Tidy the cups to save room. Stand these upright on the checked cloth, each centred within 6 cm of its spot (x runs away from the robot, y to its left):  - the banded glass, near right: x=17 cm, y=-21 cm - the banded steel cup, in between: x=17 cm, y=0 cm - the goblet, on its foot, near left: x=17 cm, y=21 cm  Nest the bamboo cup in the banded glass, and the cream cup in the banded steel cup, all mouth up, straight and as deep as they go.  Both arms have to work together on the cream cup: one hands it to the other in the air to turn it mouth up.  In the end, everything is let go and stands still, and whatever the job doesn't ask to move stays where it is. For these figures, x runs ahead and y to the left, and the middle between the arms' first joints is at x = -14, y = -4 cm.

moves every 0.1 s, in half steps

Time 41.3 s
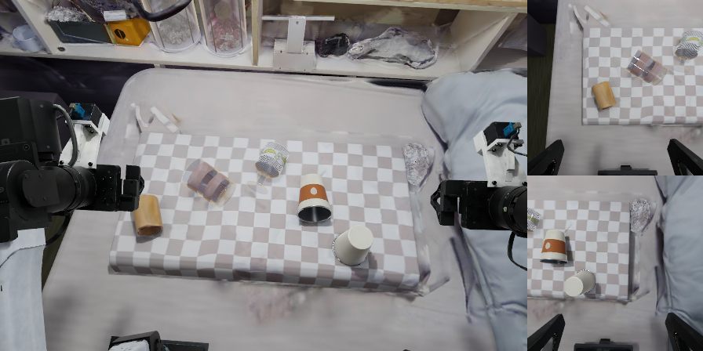C564 R583633302499589546600502498095 L437633309506589545600497493095

R495514519497508496500
R493526538495516493500
R462552558492522491500
R438568570492528491500
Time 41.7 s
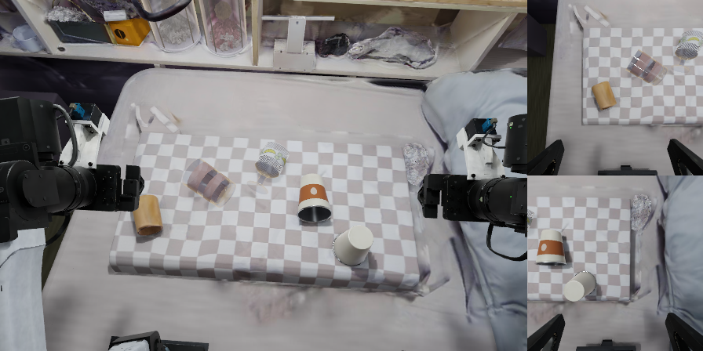C564 R578638306503591541600499495095 L437633309506589545600497493095

R410580565492526489500
R401578559496526487500
R396578551501522482500
R394578546502516477500
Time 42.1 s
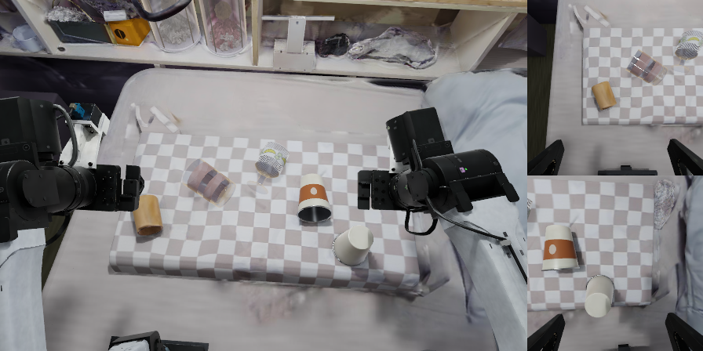C564 R558653313511594534599491494095 L437633309506589545600497493095

R393576538508510474500
R390576532509506474500
R391576516511498474500
R394574507512494475500
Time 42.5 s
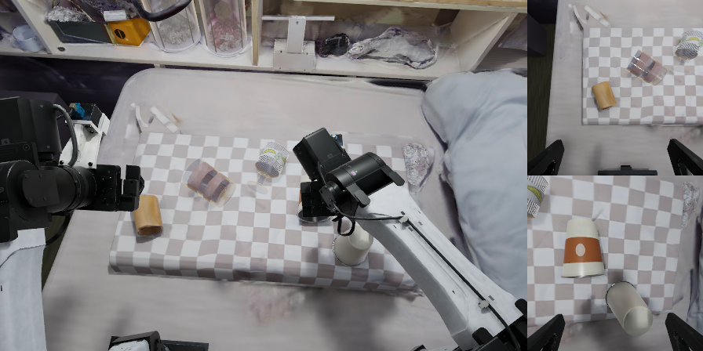C564 R538666315521592534598478500095 L437633309506589545600497493095

R411568500511492480500
R425558499509490484500
R461552509510496490500
R487550517509500494500
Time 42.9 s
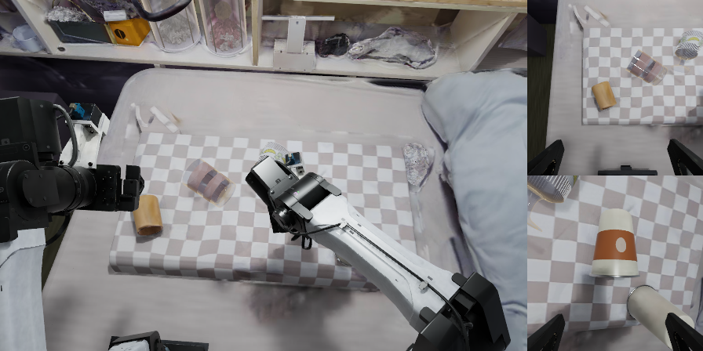C564 R525676313524590537596471507095 L437633309506589545600497493095

R511546516505504493500
R519542513503504493500
R518528511501504494500
R516516509501504494500
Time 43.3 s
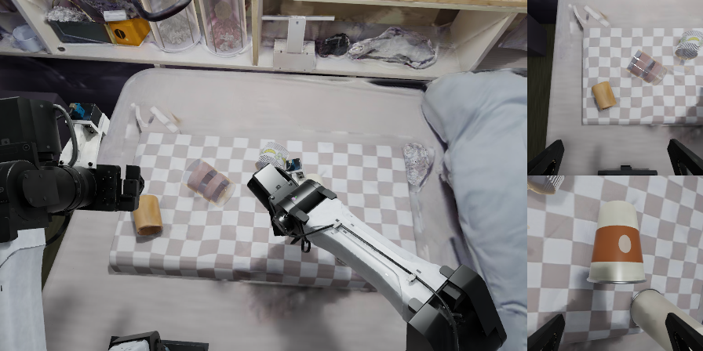C564 R527682314525589537595470506095 L437633309506589545600497493095

R508506511503502493500
R507504507503500493500
R507504507503500493500
R507504505
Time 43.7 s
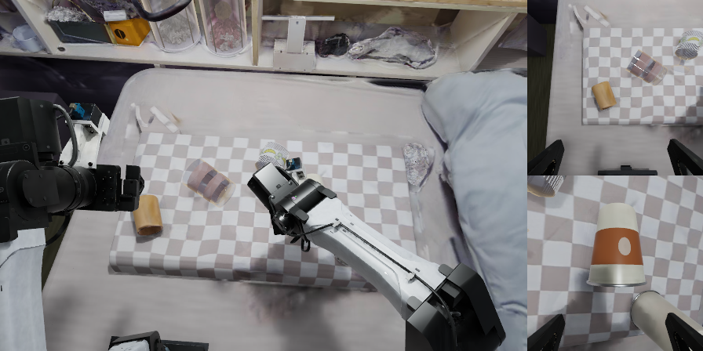C564 R527682314525589538595471506095 L437633309506589545600497493095

R509504504
R509504503
R509504503
R509504503
R509504503501500494500
R509504503
R509504503
R504514513504500497500
R503524526506498499500
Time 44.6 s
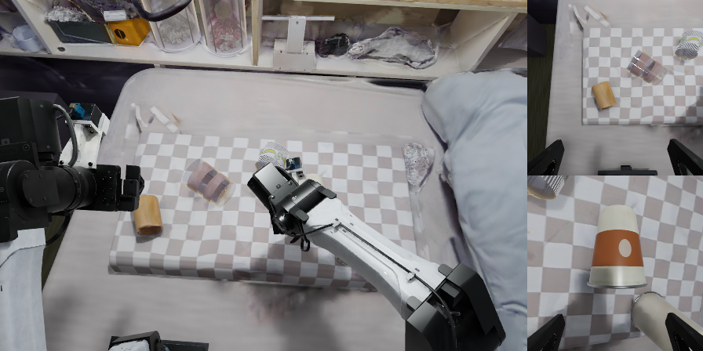C564 R526683315525589538595471506095 L437633309506589545600497493095

R508540533506500501500
R515552540
R521560535
R520562531502502498500
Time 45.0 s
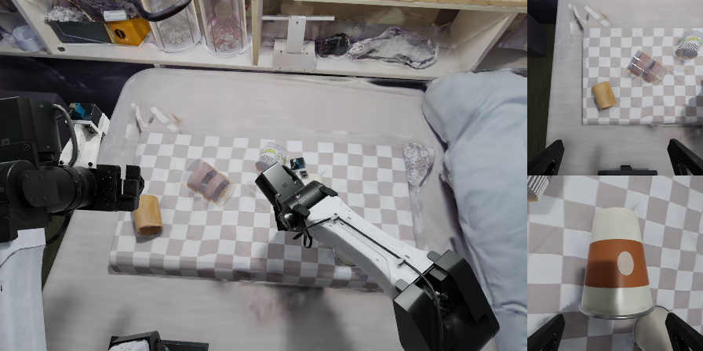C564 R529691319526589539596471504095 L437633309506589545600497493095

R516556523
R513550518500500498500
R512538512
R512528508498500498500
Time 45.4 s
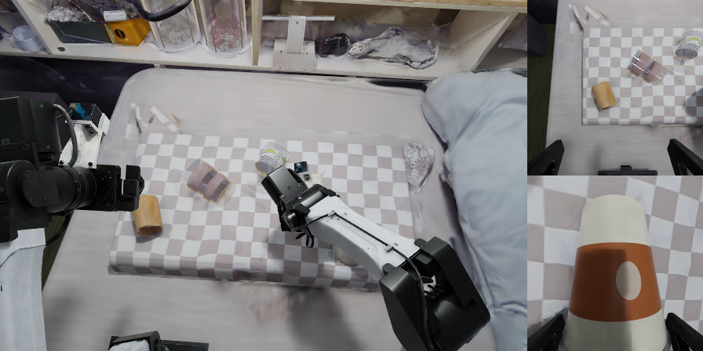C564 R532698321527589538595470503095 L437633309506589545600497493095

R507518505
R503512504
R502510500
R502508500
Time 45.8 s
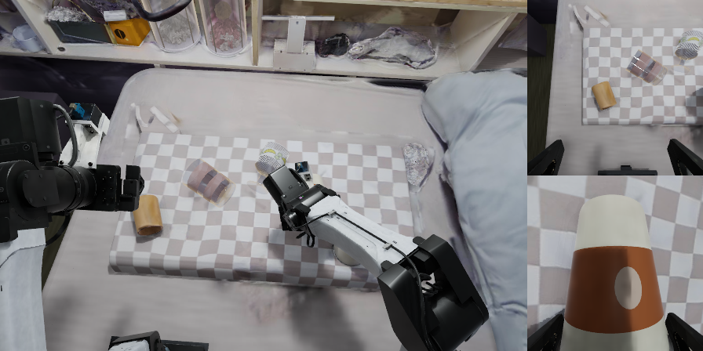C564 R532699321527588538595470503095 L437633309506589545600497493095

R502508500
R502508500
R502508500
R502508500
R502508500
R502508498
R502508500
R502504500
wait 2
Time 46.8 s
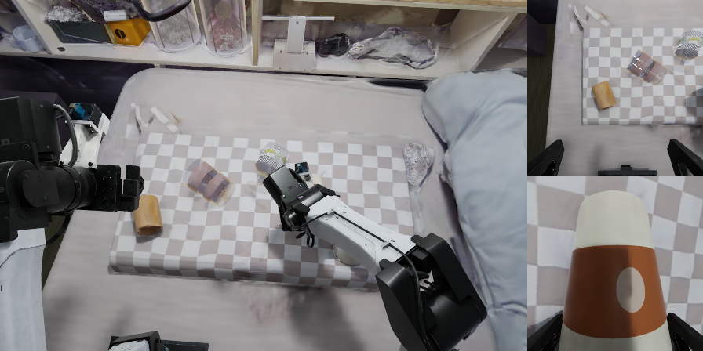C564 R533700321527589538595469504095 L437633309506589545600497493095

R500502500500500500468
R500502500500500500468
R502502500500500500482
R502502500500500500483
R502502500500500500483
R509474494497498494490
R517446491494496489490
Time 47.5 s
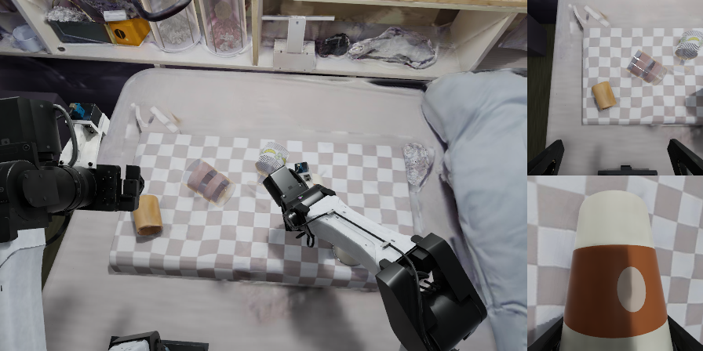C564 R533699321528589537595469504081 L437633309506589545600497493095

R509416492491474475490
R500388500494454465490
R481372508496432456490
R467366508497420450490
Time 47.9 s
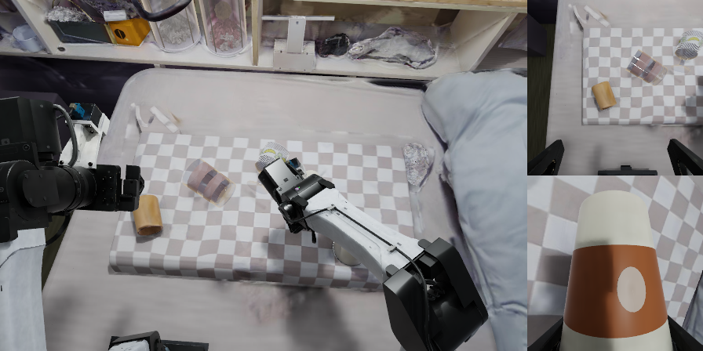C564 R532690321533587537586456527081 L437633309506589545600497493095

R458374504494412444490
R462384501493412438490
R467396498490414433490
R469402497489414431490
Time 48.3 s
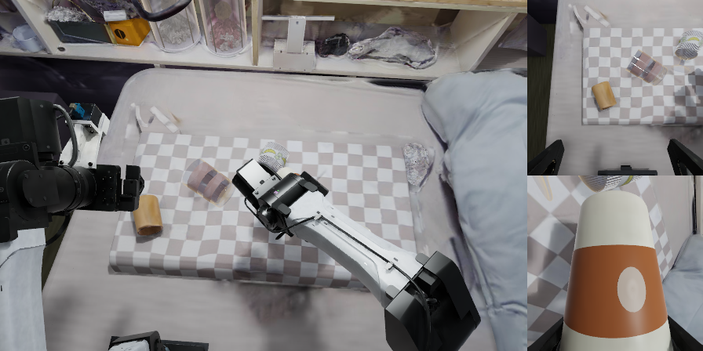C564 R523677321536581547552441562081 L437633309506589545600497493095

R469412499489416429490
R469424499486418425490
R467434500486420421490
R464442502485422419490
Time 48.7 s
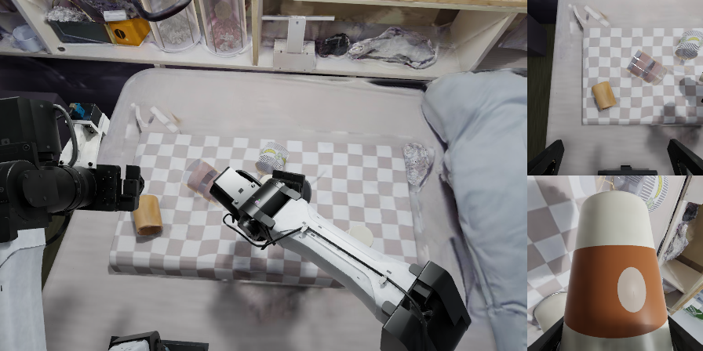C564 R516670320540573556501438579081 L437633309506589545600497493095

R462452503485424417490
R462458503485426417490
R460464503487428415490
R456470506487430415490
